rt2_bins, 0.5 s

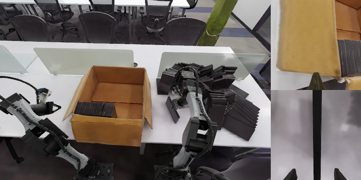R 378 -280 141, 23 7 -97, 27 -96 -1, 54. L 287 455 231, 57 -37 -73, -3 -90 43, 0. Camera -88 -11 890, 63 2 -78, 4 -100 1

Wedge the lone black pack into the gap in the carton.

0 134 127 98 127 129 127 121 128 128 128 128 128 128 255
